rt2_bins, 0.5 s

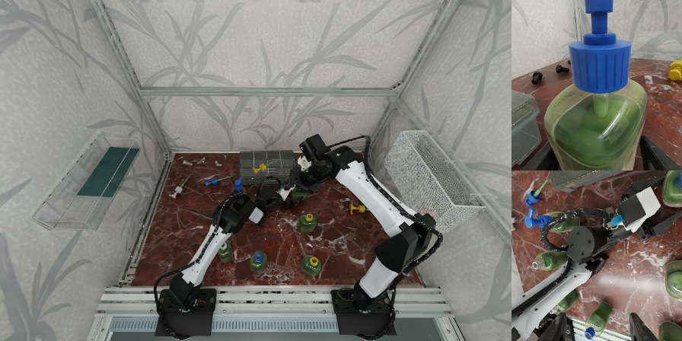R 324 -69 254, 22 42 -88, -10 -89 -45, 49. L 446 -134 38, 42 -90 -3, -91 -42 0, 64. Camera -115 56 886, 64 1 -77, 1 -100 -1

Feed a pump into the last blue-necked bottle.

0 127 128 129 128 127 128 123 128 128 130 127 127 127 6
